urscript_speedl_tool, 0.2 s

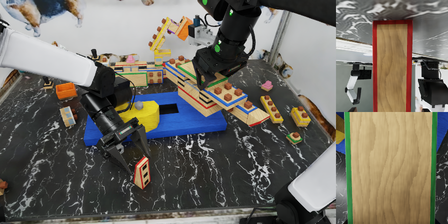R 108 297 446, -14 96 26, 84 -2 54, 64. L -71 422 295, 60 55 -58, 69 2 72, 56. Camera 505, 0 67 74, 100 0 0

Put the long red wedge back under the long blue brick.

speedl(in_tool([0.000, 0.000, 0.000, 0.00, 0.00, 0.00]), a=5) # right
rq_move(190) # right
speedl(in_tool([-0.001, 0.000, 0.010, 0.00, 0.00, 0.00]), a=5) # left
rq_move(97) # left
